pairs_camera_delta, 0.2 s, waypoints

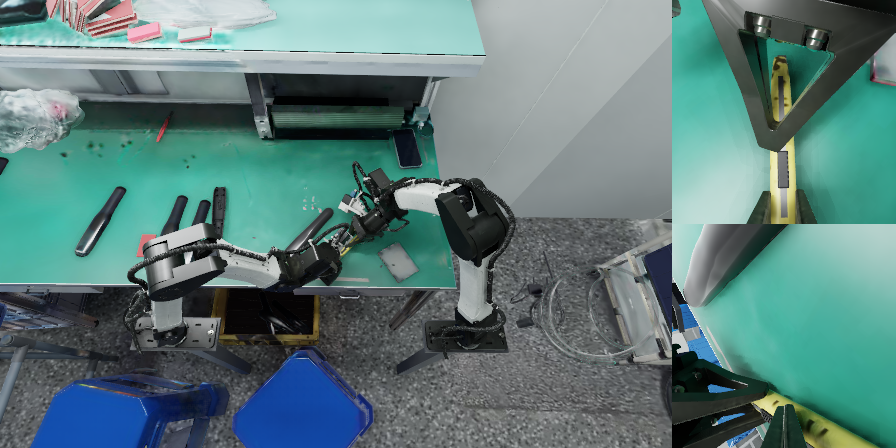R 33 55 1016, -67 60 44, 57 5 82, 0. L 4 91 1005, 51 -16 85, 71 64 -31, 14. Camera 951, 2 -45 -89

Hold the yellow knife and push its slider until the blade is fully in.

R: position x=-3 y=+11 z=-4 rotation rx=-0.9 ry=-0.5 rz=-2.5 | L: position x=+0 y=+0 z=+0 grip=-14
